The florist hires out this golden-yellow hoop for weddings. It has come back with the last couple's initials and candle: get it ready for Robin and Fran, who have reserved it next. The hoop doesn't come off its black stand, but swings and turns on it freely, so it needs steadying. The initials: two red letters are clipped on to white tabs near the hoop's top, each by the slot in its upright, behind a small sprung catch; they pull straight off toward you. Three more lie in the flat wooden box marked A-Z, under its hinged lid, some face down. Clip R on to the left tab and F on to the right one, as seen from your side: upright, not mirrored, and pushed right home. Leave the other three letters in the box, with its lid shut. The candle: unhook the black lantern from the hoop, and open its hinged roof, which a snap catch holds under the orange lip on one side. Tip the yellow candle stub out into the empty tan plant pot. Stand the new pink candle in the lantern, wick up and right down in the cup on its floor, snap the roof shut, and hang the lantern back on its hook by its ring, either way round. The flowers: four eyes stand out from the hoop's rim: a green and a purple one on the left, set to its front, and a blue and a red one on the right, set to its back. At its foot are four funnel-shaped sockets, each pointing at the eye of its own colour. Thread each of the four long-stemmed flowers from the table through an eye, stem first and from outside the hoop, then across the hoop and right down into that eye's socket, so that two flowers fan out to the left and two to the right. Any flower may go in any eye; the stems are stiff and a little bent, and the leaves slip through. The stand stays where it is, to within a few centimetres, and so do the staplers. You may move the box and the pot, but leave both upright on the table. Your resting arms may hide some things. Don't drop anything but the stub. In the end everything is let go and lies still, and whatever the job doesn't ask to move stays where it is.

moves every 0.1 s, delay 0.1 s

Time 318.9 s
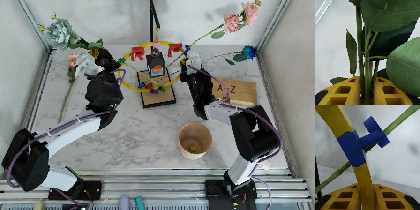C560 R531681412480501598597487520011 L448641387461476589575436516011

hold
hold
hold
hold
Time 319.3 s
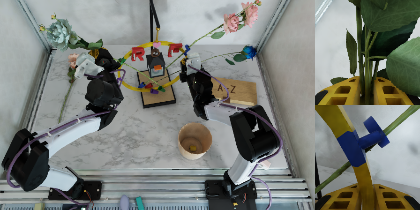C560 R531681412480501598597487520011 L448641387461476589575436515011

hold
hold
hold
hold
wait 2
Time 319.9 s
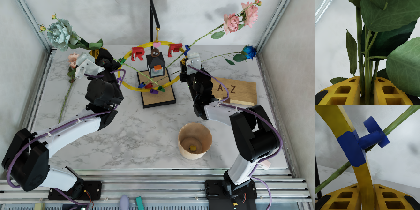C560 R531681412480501598597487520011 L448641387461477589575436516011

hold
L501501500499501501490
L502503500
L504503501
L505502501
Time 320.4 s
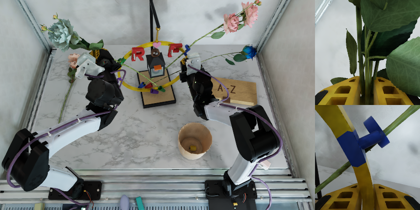C560 R531681412480501598597487520011 L448642388462477590576437516011

L506502503500501501490
L506501503
L506500503
L506500503500500501490
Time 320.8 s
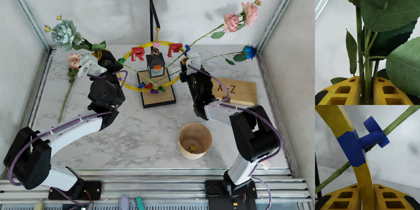C560 R531681412480501598597487520011 L450644388463478590576437516011

L505498502
L504498500
L504499499
L504499499
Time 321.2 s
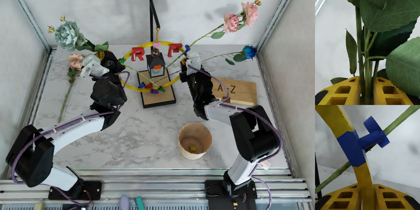C560 R531681412480501598597487520011 L452646389464479591577438516011

L503500498
L503501498
L502501497
L502502497
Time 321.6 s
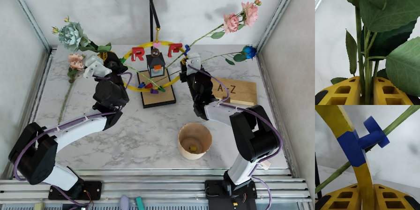C560 R531681412480501598597487520011 L454648390465479591577438515011

L501503497502498500490
L502505497502497500490
L501505498
L500505498
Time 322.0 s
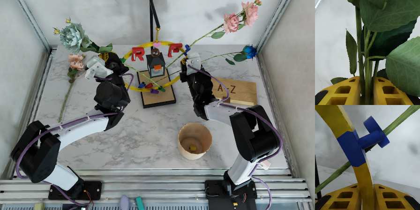C560 R531681412481501598597486519011 L454648390465477591577438514011

L500505498
L500505498
L500505499
L500505499
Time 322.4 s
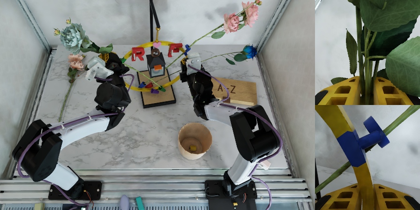C560 R531680412481501598597486519011 L455648389464476590577438514011

L500505500
L500505500
L500504500
L501504501
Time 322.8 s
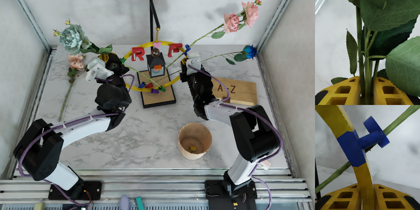C560 R531680412481501598597486519011 L454648389462476590576437515011

L502503501
L502503501
L502503501
L502502501
L502502501
L502502501
L502502501
L502502501
L502502501
L502502501
L501501501499501501526
L501501501499501501526
L501500501499501500519
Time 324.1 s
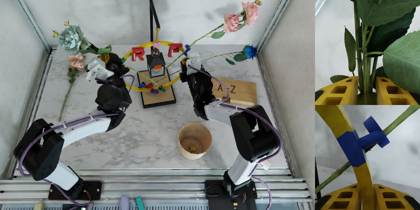C560 R531681412480501598597487520011 L455650389463478590577439517026

L495490498503500497500
L493485497505500495500
R502498500 L493484496505500495500
R502499500 L497488481505498496500
